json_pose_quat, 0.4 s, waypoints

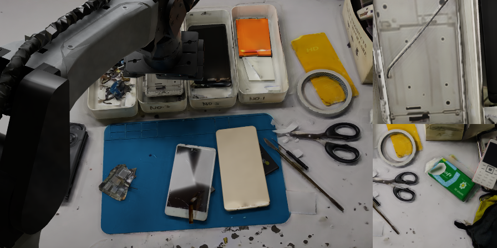R 272 -277 322, 48 0 -87, 0 -100 0, 93. L 435 69 73, 30 1 -95, -4 -100 -3, 75. Camera -4 5 704, 48 4 -88, 1 -100 -4
{"right": {"position": [0.272, -0.277, 0.322], "rotation": [0.001, 0.968, 0.001, 0.250], "gripper": 0.093}, "left": {"position": [0.435, 0.069, 0.073], "rotation": [0.010, -0.988, 0.023, -0.150], "gripper": 0.075}}

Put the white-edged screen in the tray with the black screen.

{"left": {"position": [0.264, 0.036, 0.077], "rotation": [-0.003, -0.996, 0.059, -0.070], "gripper": 0.074}}
